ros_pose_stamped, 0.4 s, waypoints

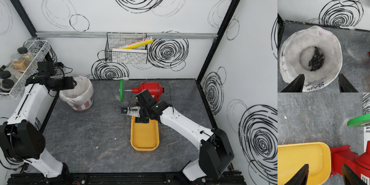R 301 -56 187, 43 39 -81, 89 -6 45, 59. L 456 330 264, 67 -12 -73, 2 -98 18, 59. Camera -133 -55 883, 64 -1 -76, -1 -100 1
right_pose: {position: {x: 0.3014, y: -0.0556, z: 0.1874}, orientation: {x: 0.661, y: 0.685, z: 0.306, w: 0.020}}
right_gripper: {position: 0.0587}
left_pose: {position: {x: 0.4555, y: 0.3304, z: 0.2639}, orientation: {x: 0.929, y: 0.040, z: 0.360, w: 0.079}}
left_gripper: {position: 0.0590}

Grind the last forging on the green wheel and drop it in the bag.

right_pose: {position: {x: 0.3013, y: -0.0557, z: 0.1873}, orientation: {x: 0.661, y: 0.685, z: 0.306, w: 0.020}}
right_gripper: {position: 0.0598}
left_pose: {position: {x: 0.4433, y: 0.3266, z: 0.2684}, orientation: {x: 0.929, y: 0.041, z: 0.358, w: 0.083}}
left_gripper: {position: 0.0600}
